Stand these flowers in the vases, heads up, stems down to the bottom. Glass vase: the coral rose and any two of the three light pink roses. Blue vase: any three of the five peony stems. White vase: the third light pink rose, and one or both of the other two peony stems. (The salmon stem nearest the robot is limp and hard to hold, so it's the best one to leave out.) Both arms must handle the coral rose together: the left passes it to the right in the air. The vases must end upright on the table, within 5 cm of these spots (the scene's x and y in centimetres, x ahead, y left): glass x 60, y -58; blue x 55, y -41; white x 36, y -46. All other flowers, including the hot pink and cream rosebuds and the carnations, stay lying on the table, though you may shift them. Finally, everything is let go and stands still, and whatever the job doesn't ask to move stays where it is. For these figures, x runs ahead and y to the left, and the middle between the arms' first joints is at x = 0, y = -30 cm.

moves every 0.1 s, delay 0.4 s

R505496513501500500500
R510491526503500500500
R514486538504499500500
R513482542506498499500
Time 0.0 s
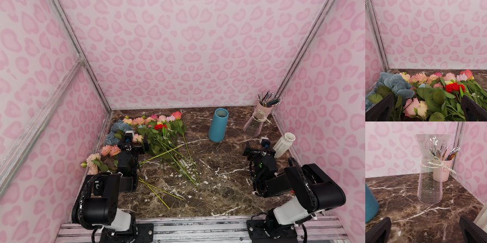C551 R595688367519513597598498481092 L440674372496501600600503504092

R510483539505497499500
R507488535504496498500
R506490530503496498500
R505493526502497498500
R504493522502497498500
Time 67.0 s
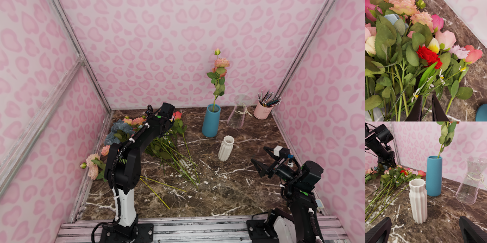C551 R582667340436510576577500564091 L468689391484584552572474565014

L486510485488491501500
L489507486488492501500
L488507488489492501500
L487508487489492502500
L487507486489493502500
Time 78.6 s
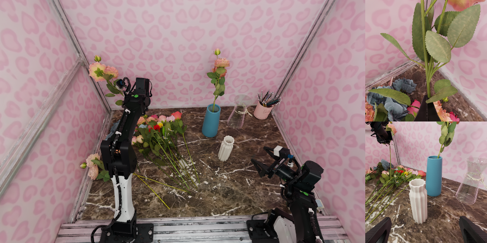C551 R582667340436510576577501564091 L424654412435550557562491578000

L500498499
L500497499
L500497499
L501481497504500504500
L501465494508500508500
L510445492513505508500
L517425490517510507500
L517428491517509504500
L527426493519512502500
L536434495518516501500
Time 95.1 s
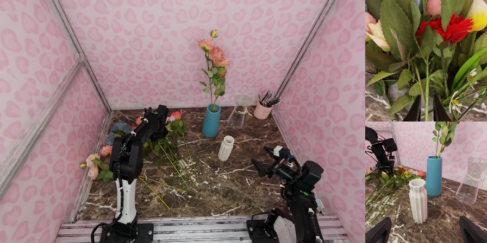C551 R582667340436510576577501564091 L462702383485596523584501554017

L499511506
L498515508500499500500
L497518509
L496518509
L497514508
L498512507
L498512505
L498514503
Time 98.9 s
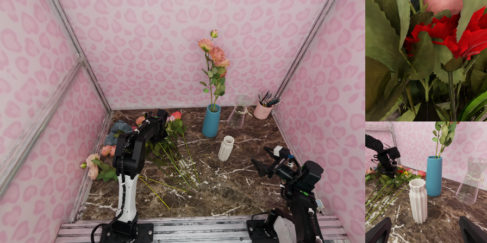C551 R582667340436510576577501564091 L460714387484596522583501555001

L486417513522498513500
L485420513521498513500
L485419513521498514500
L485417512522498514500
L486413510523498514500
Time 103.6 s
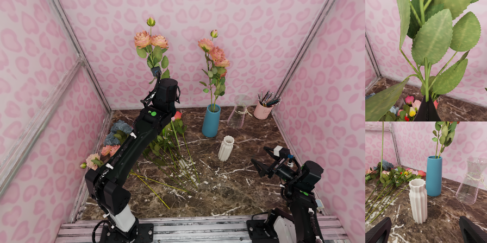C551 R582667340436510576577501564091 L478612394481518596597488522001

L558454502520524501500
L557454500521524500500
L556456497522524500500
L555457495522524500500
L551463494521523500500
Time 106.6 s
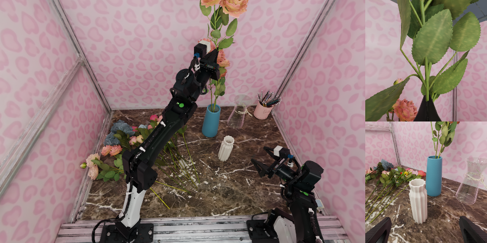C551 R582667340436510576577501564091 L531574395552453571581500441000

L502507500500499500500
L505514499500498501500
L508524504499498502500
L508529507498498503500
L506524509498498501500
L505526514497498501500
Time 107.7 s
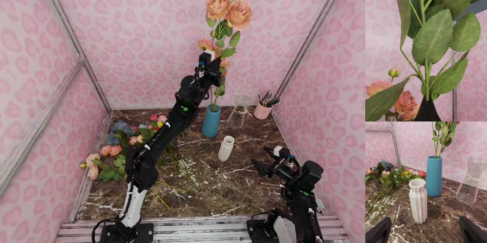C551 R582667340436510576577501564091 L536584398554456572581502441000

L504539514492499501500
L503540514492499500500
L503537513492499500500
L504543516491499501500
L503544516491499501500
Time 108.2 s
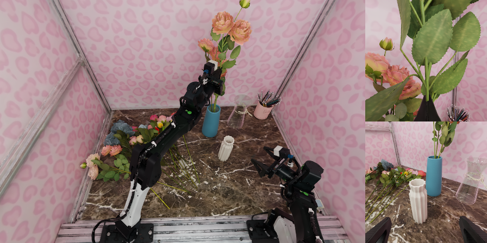C551 R582667340436510576577501564091 L540601404556466575580501440000

L502540514492498501500
L501537514492498500500
L500532512493498500500
L499528511494498499500
L498525510494498499500
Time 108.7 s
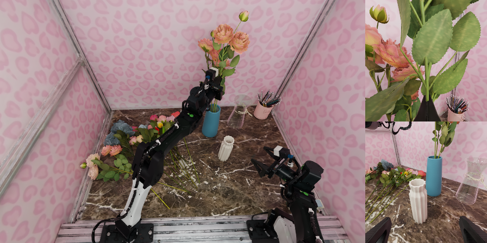C551 R582667340436510576577501564091 L543614408558473577580499440000

L497523510495498499500
L496519508496498499500
L496517507496498499500
L496516507496498499500
L496517508496498499500
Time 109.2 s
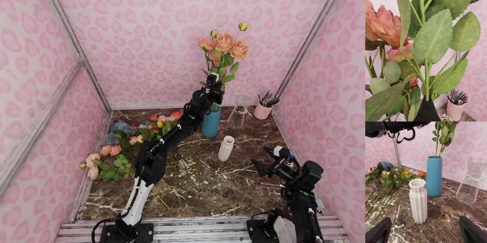C551 R582667340436510576577501564091 L545623411559479578580497440000

L496518508496498499500
L496518508496498500500
L495515507496498499500
L495511506497498499500
L494510506497498499530
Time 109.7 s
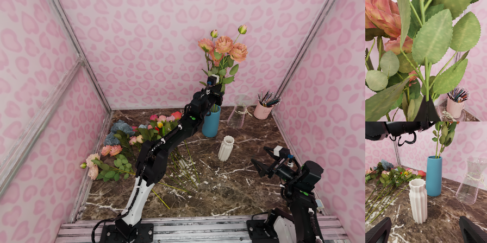C551 R582667340436510576577501564091 L546626412559481579580497440000

L494510506497498499530
L494510506497498499520
L494510506497498499500
L495510505497498499500
L496508504
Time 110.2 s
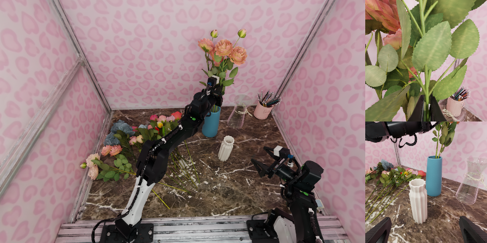C551 R582667340436510576577501564091 L546628412559482579580496440019

L498505502
L500502501
hold
hold
hold
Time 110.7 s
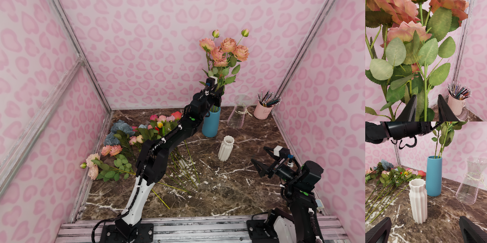C551 R582667340436510576577501564091 L544630413558483580580494441029

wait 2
L492497489
L485495479
L476490467
L469464459503499497500
L474443465507499494500
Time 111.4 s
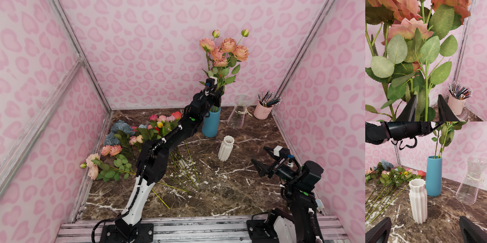C551 R582667340436510576577501564091 L544631414557483580581493441029

L481439475509500493500
L485455480503499495500
L484478480494498498500
L484490483485496501500
L486491485481495502500
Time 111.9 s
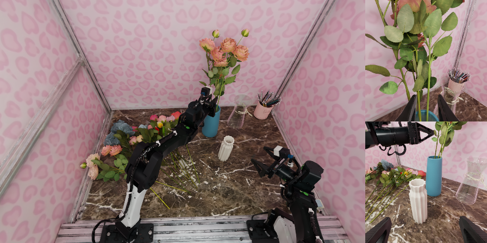C551 R582667340436510576577501564091 L538638405557491582581493442029

L485495487478494502500
L484499489477493502500
L480506488476492502500
L477510487475492503500
L474515486475491503500
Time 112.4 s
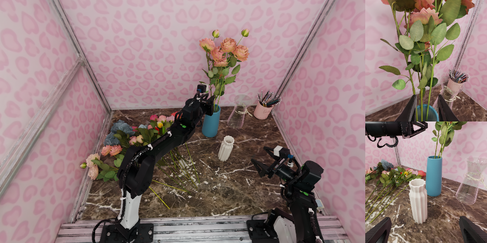C551 R582667340436510576577501564091 L533635402554499584584488446029

L473517486476491503500
L469520487477490502500
L466522489478490502500
L472512490484492501500
L474511491485493501500
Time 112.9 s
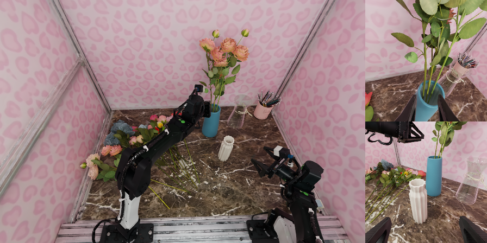C551 R582667340436510576577501564091 L528646400544531584589476462029

L476514491486493501500
L479513492487493501500
L478520493485493502500
L478527493484493503500
L480528494484494503500
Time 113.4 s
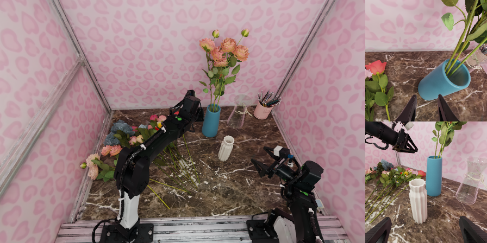C551 R582667340436510576577501564091 L518660398534554577593472478029

L479535494483494503500
L480537494482494503500
L483532493483494502500
L483532493482494502500
L484534493481493502500
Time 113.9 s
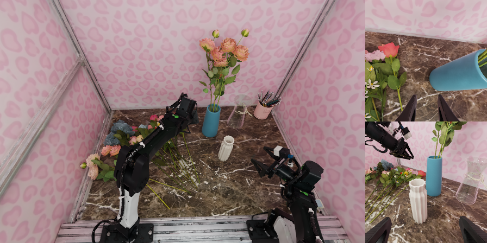C551 R582667340436510576577501564091 L510669397526566571596472491029

L486528493483494502500
L487530492482494502500
L488528491482495503500
L490525491483495502500
L492517490487497502500
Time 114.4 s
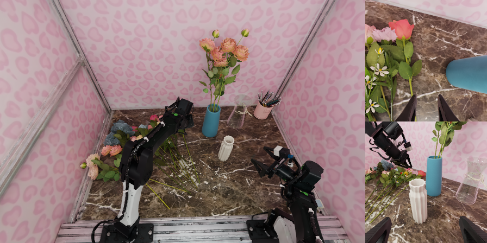C551 R582667340436510576577501564091 L503684397518580558597475505029

L493514489487497502500
L495511491487497501500
L496510493488497501500
L494512490487497502500
L493512488487497502500
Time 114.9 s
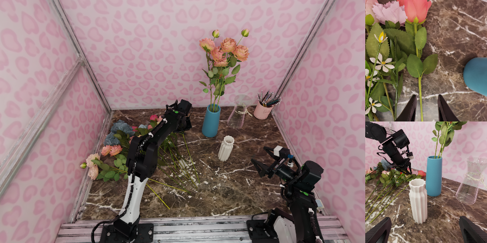C551 R582667340436510576577501564091 L499696398512589544596479517029

L495507488490498502500
L495506488491498502500
L495505489491498502500
L496506492490498501500
L496506491491498501500
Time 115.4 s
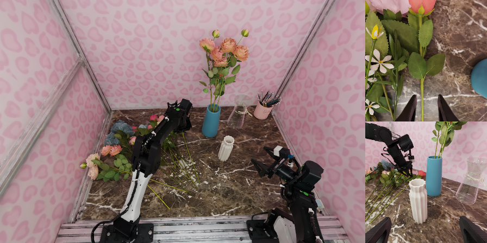C551 R582667340436510576577501564091 L499701398509594534596482522029

L495505489492499501500
L495502487493499501500
L496498489495500501500
L497498490495500501500
L497498491496500501500
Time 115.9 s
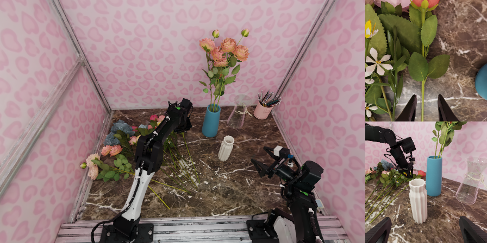C551 R582667340436510576577501564091 L498704398508595529595484525029

L498498493497500500500
L498500495
L499499497
L499499498
hold
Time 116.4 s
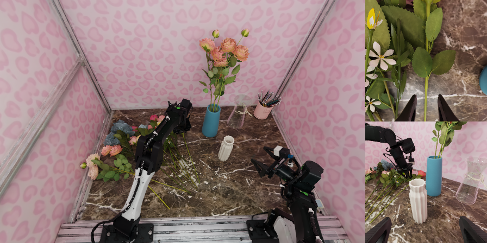C551 R582667340436510576577501564091 L498704396507596525595486526029

hold
hold
hold
L500498501
L500497501
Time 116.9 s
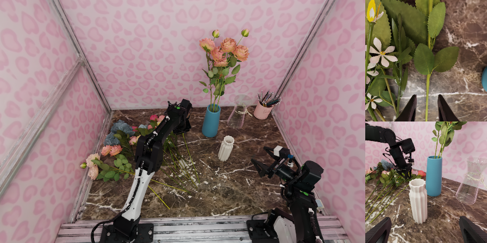C551 R582667340436510576577501564091 L498704395507597523595487527029

L500497501
L500496501
L501496502
L501495502
L501495502
L502501503
L503508504500501500500
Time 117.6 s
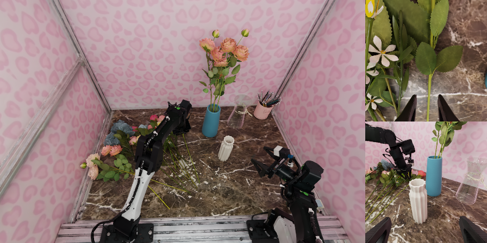C551 R582667340436510576577501564091 L497705395507597522595487527029

L504516505
L504523506498502500500
L504524505
L503530505497502500500
L502532503497501501500
L502530503497501501500
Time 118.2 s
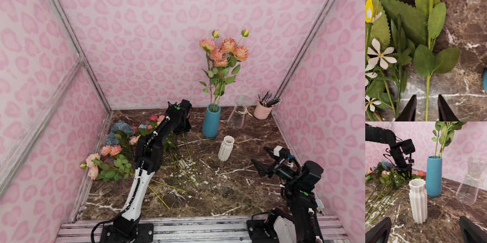C551 R582667340436510576577501564091 L498705396507597524595486527029

L501530502497501502500
L500531500496501502500
L500531500497502502500
L500530500497502502500
L500530499496501502500
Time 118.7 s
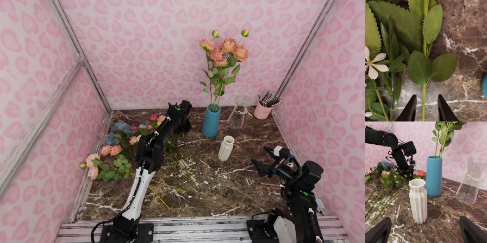C551 R582667340436510576577501564091 L499708398509596525595484526029

L500529499496501502500
L499528498496501502500
L499525498496502502500
L499522498497502502500
L499522497496501502500
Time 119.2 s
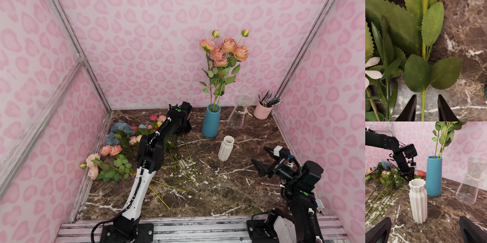C551 R582667340436510576577501564091 L499711399509596525595484526029

L499522497496501502500
L499522497496502502500
L499520497496501502500
L499511498
hold
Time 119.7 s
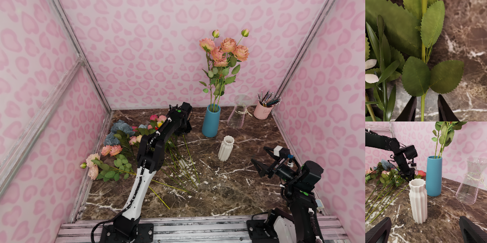C551 R582667340436510576577501564091 L499712399509596526595484526029

hold
hold
L500501500500501500470
L500501499500500500470
L500500500500500500489
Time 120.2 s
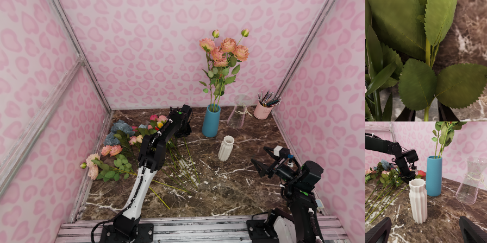C551 R582667340436510576577501564091 L499718399508597522596486526029

hold
hold
hold
hold
hold
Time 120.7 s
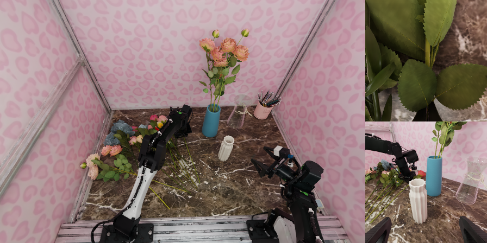C551 R582667340436510576577501564091 L499718399508597522596486526002

L499488500504500501499
L499476501508500502499
L499459502513500504499
L499443506519500506499
L500427511524500506499
L503417514528500505499
L503415515529500505499
L500419513528500505499
L498423512527500506499
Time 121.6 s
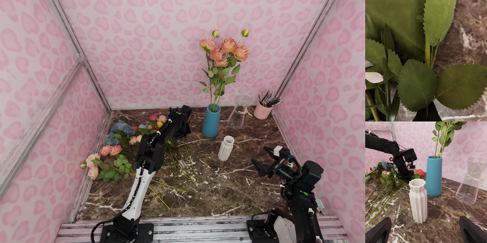C551 R582667340436510576577501564091 L497714397504596526596489525001

L498424510527499507499
L499422510528499507499
L499420508529499506499
L498419507530499506499
L497419507530499506499
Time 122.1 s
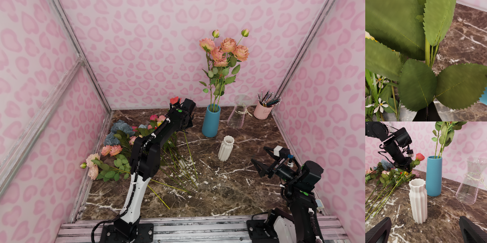C551 R582667340436510576577501564091 L498692400498586550597490521001

L498428507527499504499
L498437506523499503499
L498452504517499502499
L498462502513498500499
L499468499510499499499
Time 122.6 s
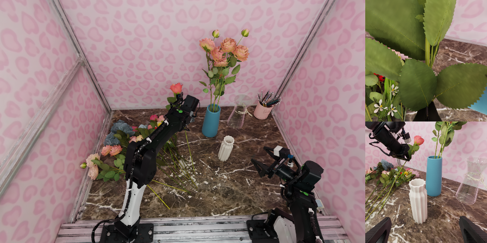C551 R582667340436510576577501564091 L498672402492570571598493517001

L500470498509499499499
L500470497509499499499
L500469498509499498499
L500471498508499498499
L500479500506499498499
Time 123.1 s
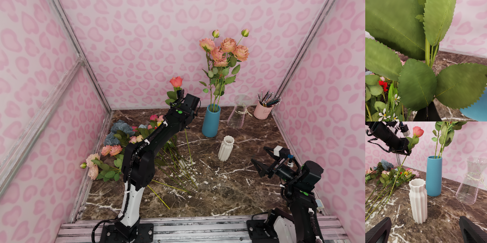C551 R582667340436510576577501564091 L497666404490563577598495517001

L499491500
L501502501
L501506500
L501506500
L501506500
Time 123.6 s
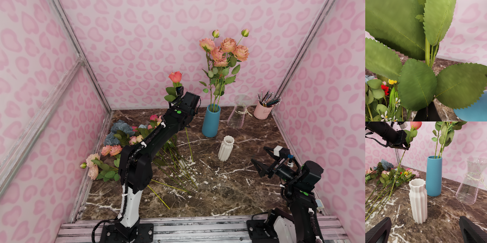C551 R582667340436510576577501564091 L497658403490556582598493517001

L501506500
L501506500
L501506500
L501505500
L501504500
L501504500
L499489498503500502499
L498474495508500503499
L498473495509500503499
L496458494513502502499
L495442493517503500499
L494438494517503500499
L502437492517509497499
L510444491516515496499
